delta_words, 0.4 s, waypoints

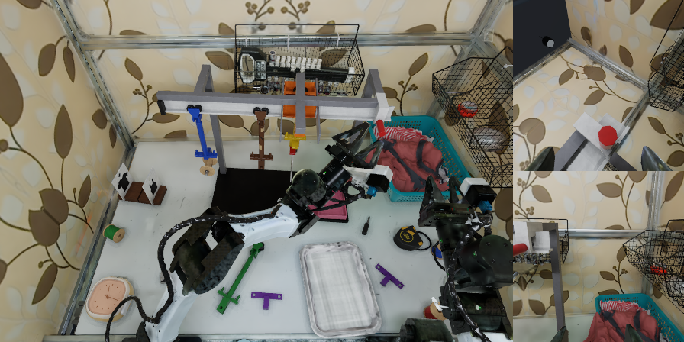R 373 514 376, 7 -18 98, 100 0 -7, 40. L 243 480 477, 68 -53 51, 63 78 -3, 64. Camera 881, -2 78 62, 100 2 0

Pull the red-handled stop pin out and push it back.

R right 0 tipaway 0 close 1 L right 23 up 2 away 11 tipnear 2 cw 1 tipleft 1 open 1
